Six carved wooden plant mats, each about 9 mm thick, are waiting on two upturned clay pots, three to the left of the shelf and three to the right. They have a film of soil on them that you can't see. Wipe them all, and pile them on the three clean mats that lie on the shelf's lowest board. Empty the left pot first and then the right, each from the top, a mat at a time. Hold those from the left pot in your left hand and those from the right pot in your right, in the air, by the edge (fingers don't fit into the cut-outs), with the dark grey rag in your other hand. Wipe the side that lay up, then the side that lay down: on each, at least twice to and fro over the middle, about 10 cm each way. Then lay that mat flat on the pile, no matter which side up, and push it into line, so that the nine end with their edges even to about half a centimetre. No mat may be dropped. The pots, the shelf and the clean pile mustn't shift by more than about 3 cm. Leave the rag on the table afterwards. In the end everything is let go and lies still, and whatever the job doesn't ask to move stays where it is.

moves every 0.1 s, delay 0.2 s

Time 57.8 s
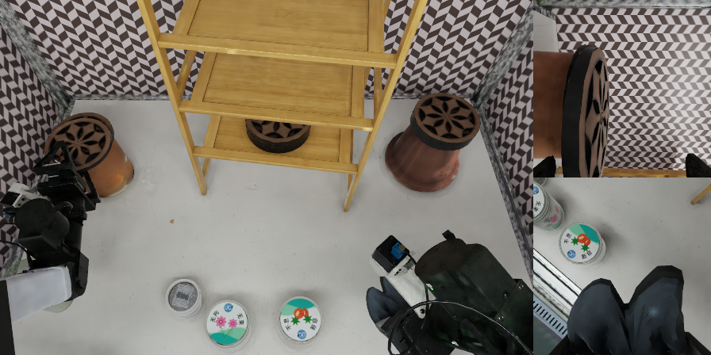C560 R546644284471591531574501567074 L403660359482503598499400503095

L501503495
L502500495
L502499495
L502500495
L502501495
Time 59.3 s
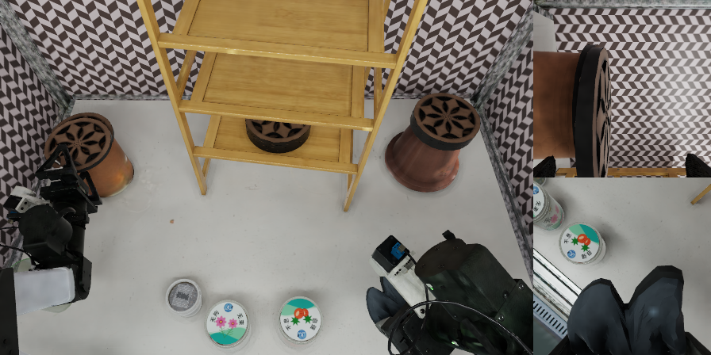C560 R546644284471591531574501567074 L403661358482500598500400500095

L500508500499500500460
L500509500499500500460
L501507500500500500460
L500505500501500501473
L500501500502500501490
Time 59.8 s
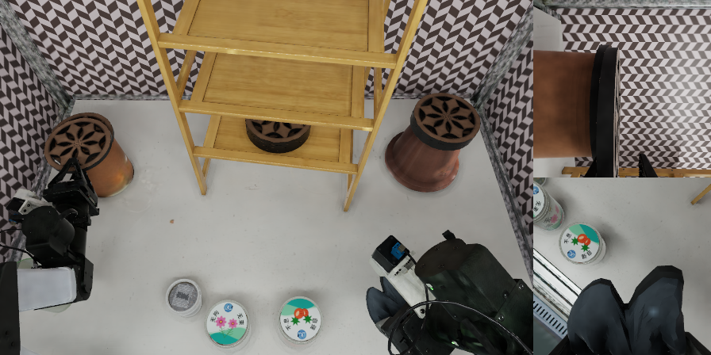C560 R546644284471591531574501567074 L403665358482504598499400503011

L500501500502500501492
L501500500501500500492
L500500500500500500492
L500491500
L500484500
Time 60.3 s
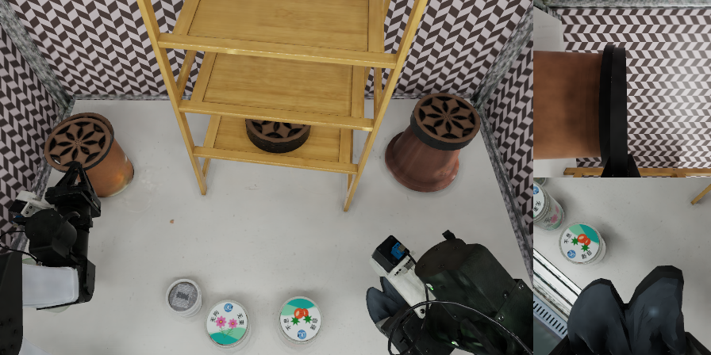C560 R546644284471591531574501567074 L403665358482501598500400501009

L503477491
L505472483
L513473474502503501492
L521481470500506502492
L528487469499508503492
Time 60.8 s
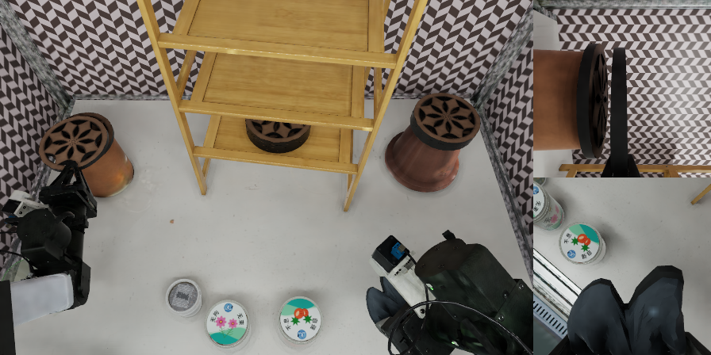C560 R546644284471591531574501567074 L404658353482500598500400500009

L523492479498507503492
L525492480499509504492
L528494478498510504492
L535494472498512505492
L528493479499509504492
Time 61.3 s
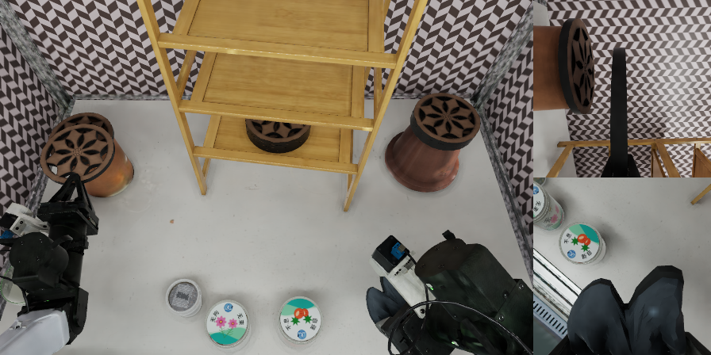C560 R546644284471591531574501567074 L413654342490500600503400501009

L528496481499509504492
L531502481497510505492
L537501476497511506492
L526497482499508505492
R499500502499500499490 L525499485499507505492
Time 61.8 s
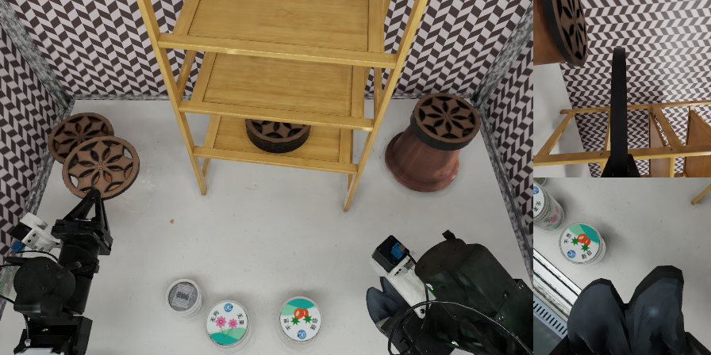C560 R546644284471591531574501567074 L427651333506499600508400498009

R497501505 L528504486498507505492
R496501506498500498490 L537505483498510506492
R495500506 L526501486499507505492
R494499508 L523498488501505505492
R494497509499500499490 L526498489502505505492
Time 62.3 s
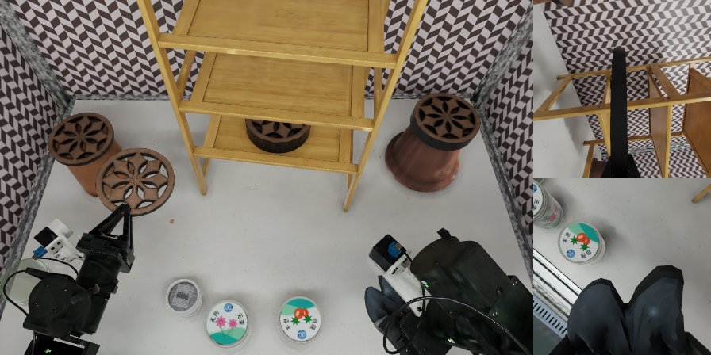C560 R545645284473592529574500567074 L442650326523499597513401496009

R493496511 L536500487501509506492
R493496509 L525498490502506505492
R493497509500499500490 L523497492503504504492
R492496509 L528496492504505504492
R491495510 L537495490505508504492
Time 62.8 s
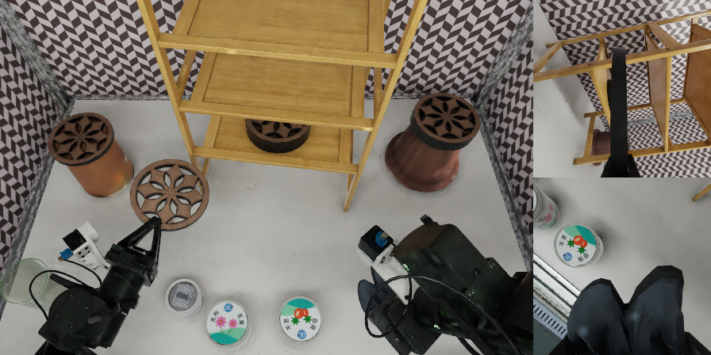C560 R543646287477594526575500567074 L455653321535502594520402494009

R492495509 L525490493506506502492
R492495509 L523485495508505500492
R491494509 L528483495509506499492
R490493510 L538483492509509499492
R492494509 L530483494508507499492
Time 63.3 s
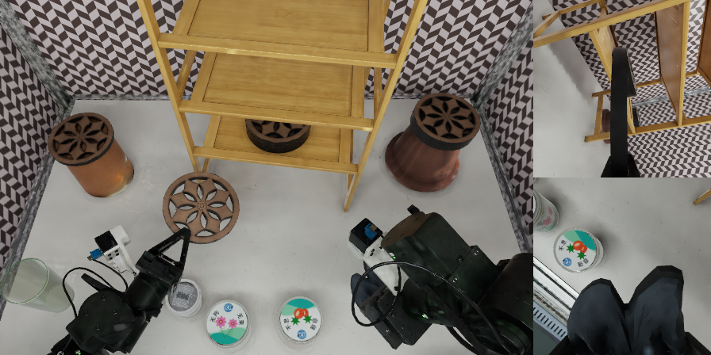C560 R541645290477594526574499567074 L467656318545504589526404492009

R492495509 L528476496509507497492
R492495509502500502490 L532469496511508495492
R490494510502500503490 L542471495511510496492
R492494509502500503490 L534470496510508495492
R492494509 L534471496510508495492
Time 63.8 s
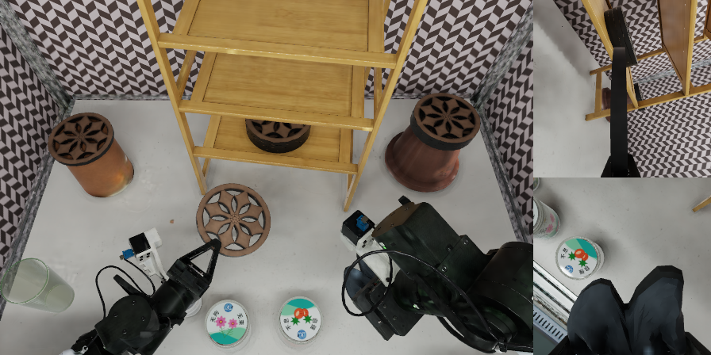C560 R539645292476593527574499567074 L482661314557508582532406487009

R493495508 L534467495510509493492
R493495508 L540471494509511494492
R494495507 L537474494509510495492
R495496506 L525474496508507494492
R495496506 L521474497507506494492
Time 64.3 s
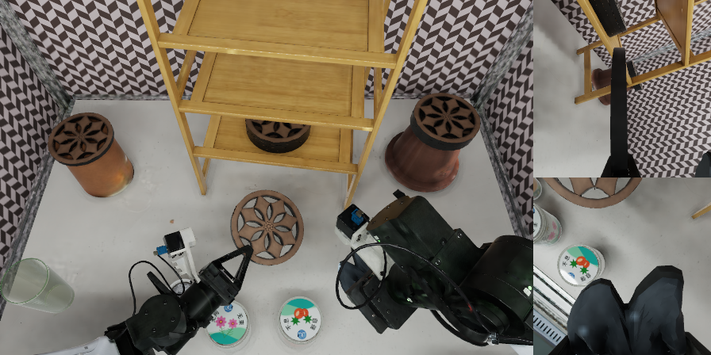C560 R537644294476593528574500567074 L494661312566507575533408479009

R495496506 L520474497507506494492
R495496506501500502490 L522476497506506494492
R495495506 L521478496506506495492
R495495506 L518478496505505495492
R495496506 L516477497505505494492
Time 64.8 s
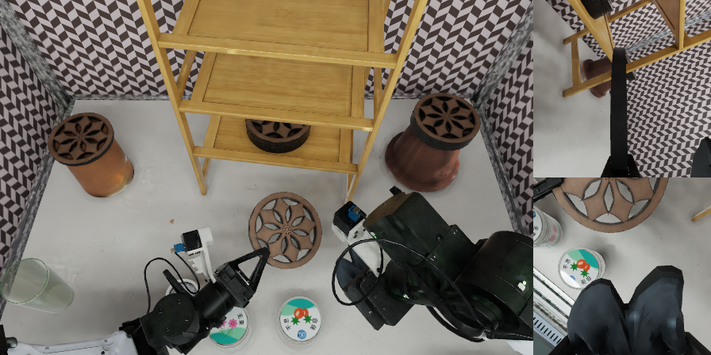C560 R536644295475593528574500567074 L500660311570505571532409475009

R496496506 L516478498505505494492
R496496505 L516480498505505495492
R496496505502500502490 L515480498505504495492
R496496505 L513478498505504494492
R497497504 L510477498504503494492
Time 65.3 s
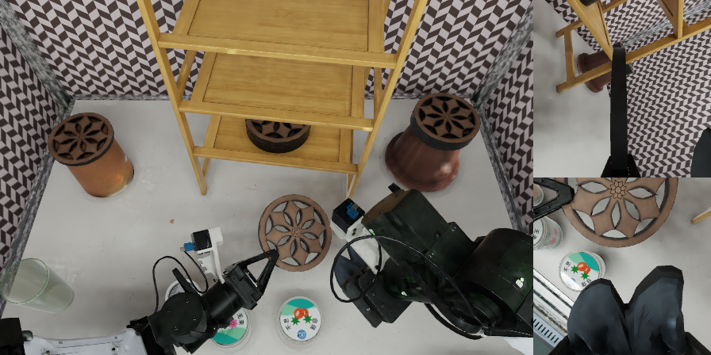C560 R535643295475593528575500567074 L503661310572505569532409473009

R498498503 L508478499504502494492
R498498502 L507478499504502494492
R499498502 L507478499504502494492
R499498502 L507478500504502494492
R499498501 L506480499503502495492
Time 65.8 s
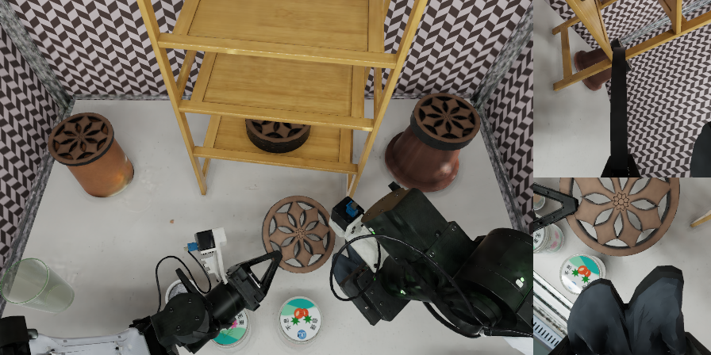C560 R535643296474592529575500567074 L504660310573504568531409472009

L503487499502501496492
L501493499
L500496499
hold
hold
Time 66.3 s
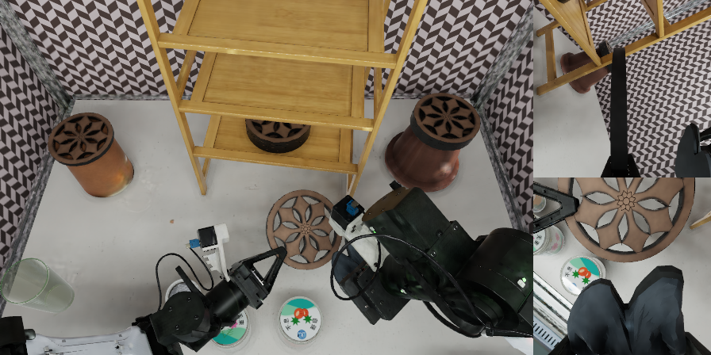C560 R535642296473592530574500567074 L506655310574498567526409469009

hold
hold
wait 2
R494512507
R487524514499499500490
R485529516
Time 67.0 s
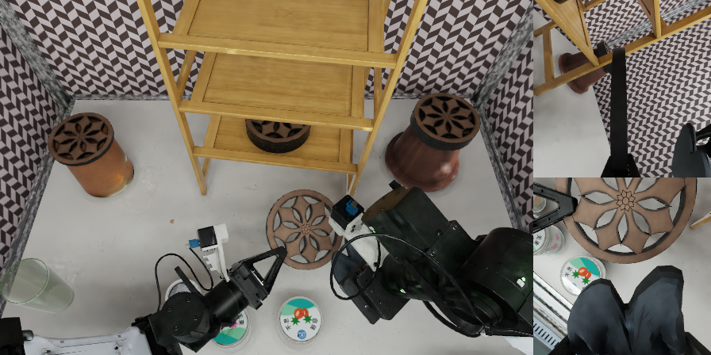C560 R534642297473592530574500567074 L506655309574498567526409469009

R483534518498499500490
R480533520
R484526517
R485525515
R486523514
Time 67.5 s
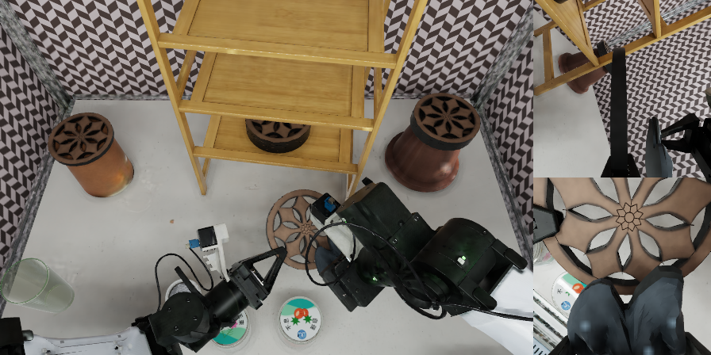C560 R528654303474593527574501567074 L506655309574498567526409469009

R487524513
R488525512
R483512518 L501501499
R478500525 L504497496
R480496523 L505493494502503497492
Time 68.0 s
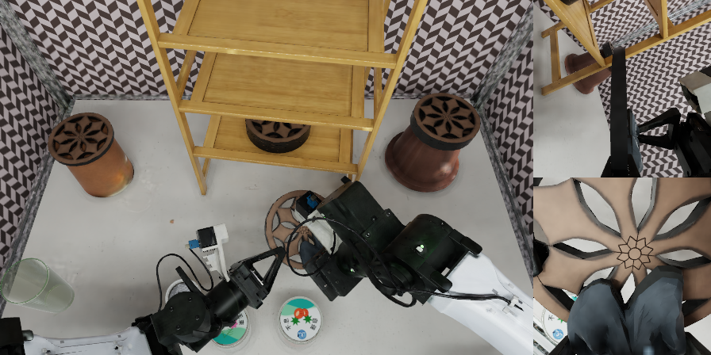C560 R522660309473592528574501568074 L505658310572503569530409471009

R479492525 L507491492503504496492
R480491524 L509491490503504495492
R484494520 L508491491503504495492
R484495521 L508492492503503495492
R484495521497501498490 L507491492503502495492
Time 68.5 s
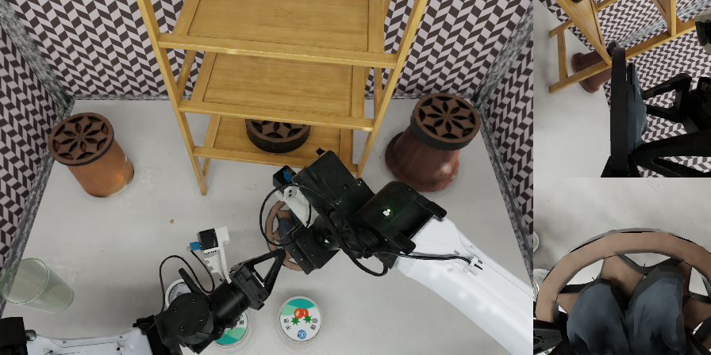C560 R513655319470591529573502568074 L506659309573504568531409472009

R486496519 L507490493503502495492
R503508500 L504489496503502495492
R521520480497501497490 L501486499503502495492
R527524473497501497490 L501486499503502495492
R530524469498501497490 L499483501504502494492
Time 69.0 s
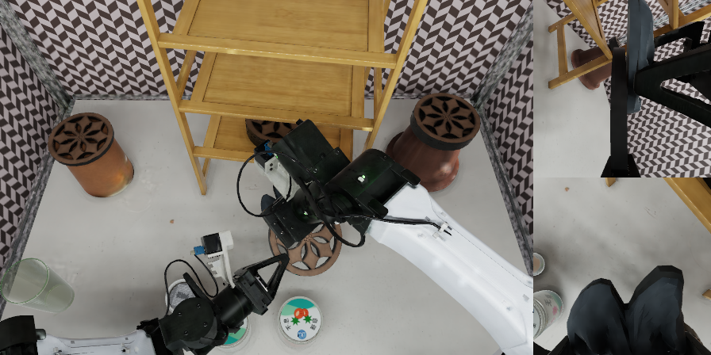C560 R509653323470591529573502568074 L507660308573505568532409472009

R529523470 L498482503504501494492
R527522472 L497481503504501494492
R528522471 L496481504504501494492
R528522471 L495481505504500494492
R527523472 L495482505503500494492
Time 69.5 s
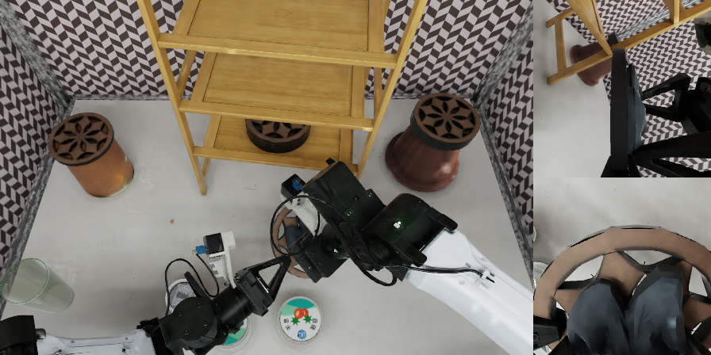C560 R520659312470591529573503568074 L507660308575504566531409471009

R509511491 L497483502503500494492
R491499511 L499486500503500495492
R483495520 L500488499503500495492
R478490525 L502488497503501495492
R478490525 L504489494503502495492
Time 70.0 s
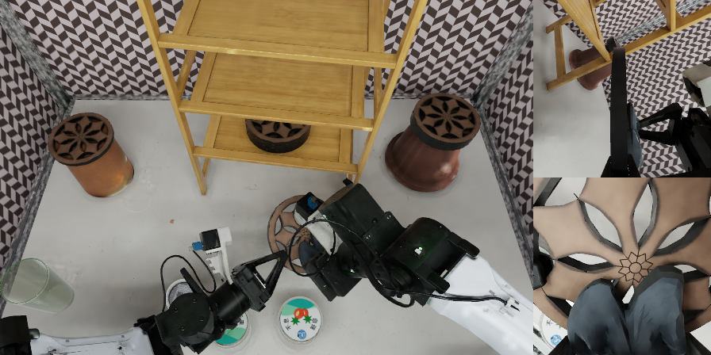C560 R521661310470591529573503568074 L506659310573503568531409471009

R480491523 L505489493503502495492
R480491524 L506490493503502495492
R480492524498501498490 L507491492502503495492
R481493523498501498490 L507491492503503495492
R499505503498501498490 L504489495503503495492
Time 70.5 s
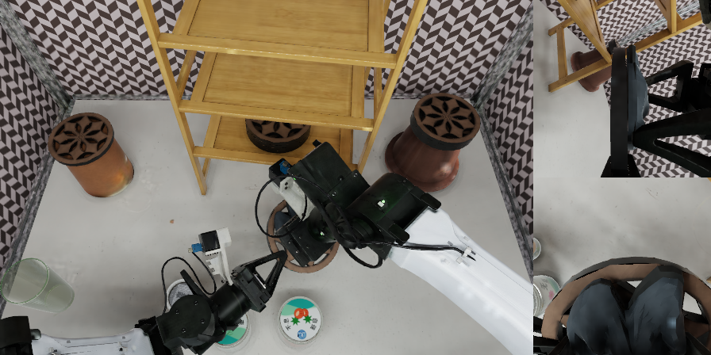C560 R511654321470591529573503568074 L507659309573503569531409471009

R517518483497501497490 L503488497503503495492
R525523474497501497490 L502487498503502495492
R530524469497501497490 L500484500503502494492
R529523470498501498490 L498483502503501494492
R527522472 L498483503503501494492
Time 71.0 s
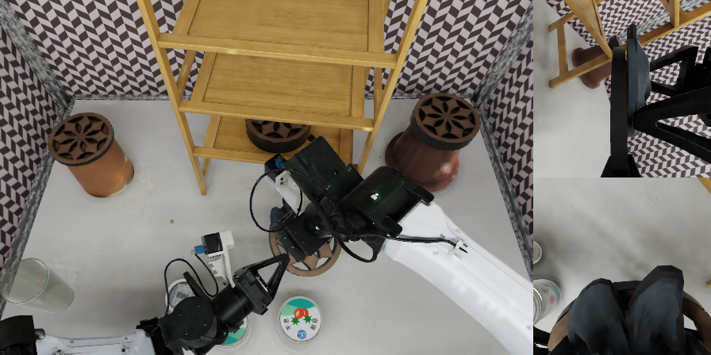C560 R514656318470591529573503568074 L507660308574504568532410471009

R528523471498501498490 L497482503503501494492
R528524471 L495482505503500494492
R528523472498501497490 L495482505503500494492
R522508478499501497490 L496483503520500509492
R517495484499501497490 L497484502536500525492
